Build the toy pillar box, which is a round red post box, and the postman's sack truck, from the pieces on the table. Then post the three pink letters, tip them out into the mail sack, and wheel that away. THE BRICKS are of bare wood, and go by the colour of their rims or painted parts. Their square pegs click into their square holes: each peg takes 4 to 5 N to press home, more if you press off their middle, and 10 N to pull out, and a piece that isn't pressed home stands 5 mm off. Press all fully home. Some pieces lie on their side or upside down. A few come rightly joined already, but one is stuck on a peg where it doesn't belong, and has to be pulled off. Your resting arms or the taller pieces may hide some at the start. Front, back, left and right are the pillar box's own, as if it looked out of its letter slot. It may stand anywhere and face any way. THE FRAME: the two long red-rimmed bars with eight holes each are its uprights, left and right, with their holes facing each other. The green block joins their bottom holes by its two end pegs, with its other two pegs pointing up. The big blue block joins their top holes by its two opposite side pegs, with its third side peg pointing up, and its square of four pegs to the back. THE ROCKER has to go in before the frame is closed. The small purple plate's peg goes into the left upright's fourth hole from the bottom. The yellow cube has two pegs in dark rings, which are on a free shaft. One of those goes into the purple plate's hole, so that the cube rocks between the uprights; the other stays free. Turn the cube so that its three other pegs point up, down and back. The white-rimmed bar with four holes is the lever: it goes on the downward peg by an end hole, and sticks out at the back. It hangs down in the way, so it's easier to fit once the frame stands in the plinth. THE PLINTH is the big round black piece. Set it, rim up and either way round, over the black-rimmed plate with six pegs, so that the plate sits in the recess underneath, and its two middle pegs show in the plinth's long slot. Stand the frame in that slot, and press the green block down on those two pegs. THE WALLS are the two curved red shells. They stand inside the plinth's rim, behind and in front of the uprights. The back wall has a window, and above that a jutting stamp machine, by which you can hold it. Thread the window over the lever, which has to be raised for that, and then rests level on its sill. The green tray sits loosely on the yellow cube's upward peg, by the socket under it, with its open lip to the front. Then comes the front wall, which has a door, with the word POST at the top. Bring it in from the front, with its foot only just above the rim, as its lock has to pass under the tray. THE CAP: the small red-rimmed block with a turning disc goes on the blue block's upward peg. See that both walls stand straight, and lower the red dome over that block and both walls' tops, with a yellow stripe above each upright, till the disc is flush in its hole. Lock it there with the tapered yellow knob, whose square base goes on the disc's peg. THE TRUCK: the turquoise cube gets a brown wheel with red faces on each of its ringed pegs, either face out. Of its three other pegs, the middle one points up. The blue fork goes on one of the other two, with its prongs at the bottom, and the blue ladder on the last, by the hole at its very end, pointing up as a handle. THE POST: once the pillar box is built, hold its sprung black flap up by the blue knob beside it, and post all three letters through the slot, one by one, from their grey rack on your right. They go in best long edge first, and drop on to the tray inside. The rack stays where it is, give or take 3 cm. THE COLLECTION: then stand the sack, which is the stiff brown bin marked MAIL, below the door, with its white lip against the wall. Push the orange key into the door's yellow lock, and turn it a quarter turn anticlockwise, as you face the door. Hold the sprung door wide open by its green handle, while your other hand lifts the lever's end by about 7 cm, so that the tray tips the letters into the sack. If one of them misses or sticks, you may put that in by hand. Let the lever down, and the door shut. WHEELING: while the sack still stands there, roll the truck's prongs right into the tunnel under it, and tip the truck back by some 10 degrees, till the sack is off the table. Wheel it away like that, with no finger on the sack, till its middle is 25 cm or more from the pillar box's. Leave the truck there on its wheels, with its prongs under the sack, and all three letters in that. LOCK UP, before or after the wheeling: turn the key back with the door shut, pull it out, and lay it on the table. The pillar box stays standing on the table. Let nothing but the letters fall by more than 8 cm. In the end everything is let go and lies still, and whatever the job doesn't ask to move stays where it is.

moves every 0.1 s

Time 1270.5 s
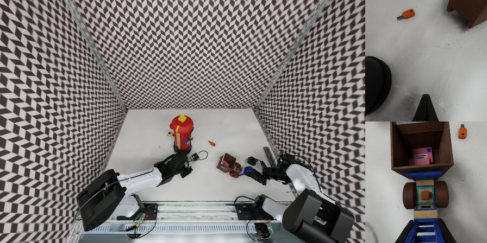C551 R586684306441575530548503588031 L511688317558570542549512414000

R509504493496498495490
R507504494496498495490
R506504495496498495490
R506504495495498495490
